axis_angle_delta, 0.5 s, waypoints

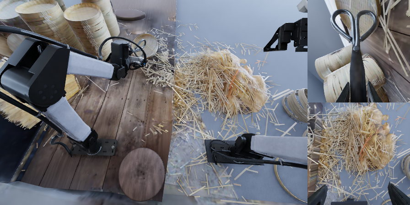R 274 -359 321, 50 -2 -86, -1 -100 1, 92. L 471 219 133, 91 16 -38, -41 23 -88, 25. Camera -68 20 573, 48 5 -88, 5 -100 -3

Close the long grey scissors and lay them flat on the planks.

right position: 0.0 0.0 0.0; rotation: 0.12 -0.98 -0.19 0.1
left position: -6.9 3.2 0.0; rotation: 0.67 0.74 0.00 12.9; gripper: 0.0
